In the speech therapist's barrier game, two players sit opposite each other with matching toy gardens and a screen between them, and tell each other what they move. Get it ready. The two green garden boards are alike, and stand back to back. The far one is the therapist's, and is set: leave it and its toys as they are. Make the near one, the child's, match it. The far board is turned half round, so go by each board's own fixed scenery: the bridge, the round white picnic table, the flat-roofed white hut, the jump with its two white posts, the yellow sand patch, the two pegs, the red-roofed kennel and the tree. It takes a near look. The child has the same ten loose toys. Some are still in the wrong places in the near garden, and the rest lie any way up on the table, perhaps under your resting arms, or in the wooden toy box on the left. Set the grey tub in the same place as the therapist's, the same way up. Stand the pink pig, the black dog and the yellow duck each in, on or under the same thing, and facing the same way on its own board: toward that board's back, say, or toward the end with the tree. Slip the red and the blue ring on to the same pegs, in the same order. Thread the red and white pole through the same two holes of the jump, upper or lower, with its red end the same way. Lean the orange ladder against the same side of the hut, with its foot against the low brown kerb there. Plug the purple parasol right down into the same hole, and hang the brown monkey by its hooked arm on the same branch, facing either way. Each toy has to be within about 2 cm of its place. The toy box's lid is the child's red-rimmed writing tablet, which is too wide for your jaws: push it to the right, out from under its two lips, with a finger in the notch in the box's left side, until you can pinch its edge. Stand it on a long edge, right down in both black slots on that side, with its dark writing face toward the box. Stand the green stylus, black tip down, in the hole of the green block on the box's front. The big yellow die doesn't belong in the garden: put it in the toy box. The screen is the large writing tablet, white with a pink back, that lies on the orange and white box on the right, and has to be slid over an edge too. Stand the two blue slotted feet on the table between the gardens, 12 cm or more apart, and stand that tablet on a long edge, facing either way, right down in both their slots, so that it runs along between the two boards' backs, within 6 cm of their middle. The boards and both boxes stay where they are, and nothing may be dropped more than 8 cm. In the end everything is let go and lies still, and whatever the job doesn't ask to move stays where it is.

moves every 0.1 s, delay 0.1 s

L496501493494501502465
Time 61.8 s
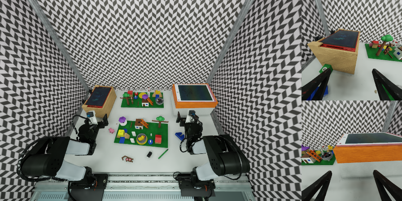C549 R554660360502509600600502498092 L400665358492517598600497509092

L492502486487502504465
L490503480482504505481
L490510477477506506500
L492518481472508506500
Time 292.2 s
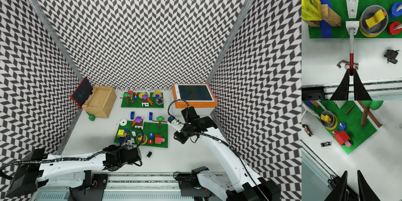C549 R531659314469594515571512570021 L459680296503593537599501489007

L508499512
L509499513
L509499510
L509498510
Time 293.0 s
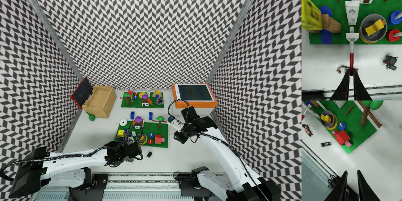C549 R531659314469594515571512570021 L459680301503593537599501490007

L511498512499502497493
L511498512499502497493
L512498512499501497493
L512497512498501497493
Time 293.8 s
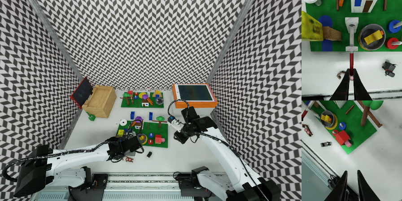C549 R531659314469594515571512570021 L460680306503593537599501489007

L513496510499501496493
L513496512499501496493
L514496514500501496493
L514495515500501495493
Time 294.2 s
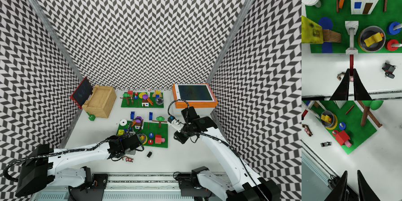C549 R531659314469594515571512570021 L460680308503593537599501489007

L514496515500502495493
L514496514500502495493
L514496515500501496493
L514496515500501496493
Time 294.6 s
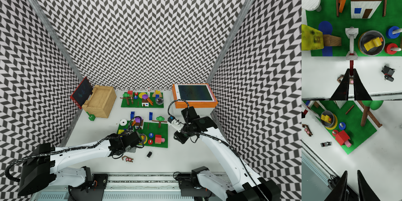C549 R531659314469594515571512570021 L460680310503593537599501489007

L514496515500501496493
L510497511500501497493
L507498508
L504499505500500498493
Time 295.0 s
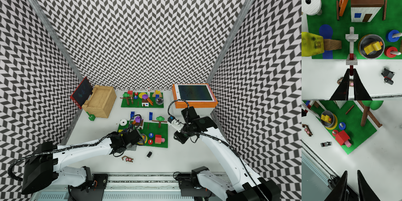C549 R531659314469594515571512570021 L461680313503593537599501490007

L502500505
L502500505
L502500505
L503500504
L503500504
L503500504
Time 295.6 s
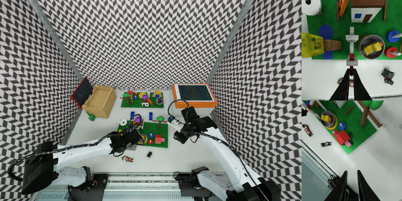C549 R531659314469594515571512570021 L461680313503593537599501490007

L502500503
L502500502
L502500501
hold
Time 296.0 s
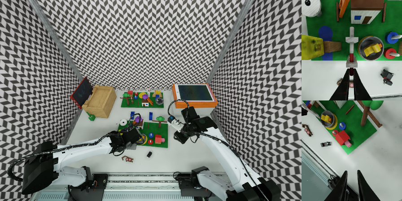C549 R531659314469594515571512570021 L461680314504593537599500490007

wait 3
L501500500500500500540
L501500500500500500540
L501500500500500501536
L499500499500500501509
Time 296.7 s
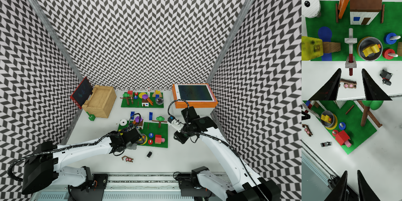C549 R531659314469594515571512570021 L461680314505593537599499490047

L499500499500500501505
hold
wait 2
L493487491499499503500
L486475482498497505500
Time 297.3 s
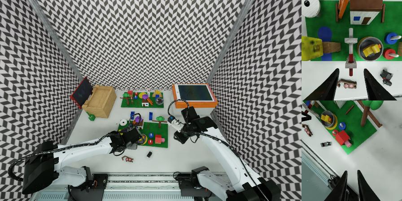C549 R531659314469594515571512570021 L461680314504593537600500490054

L487465483500499504500
L490459486
L483465497504501500500
L475473504506501499500
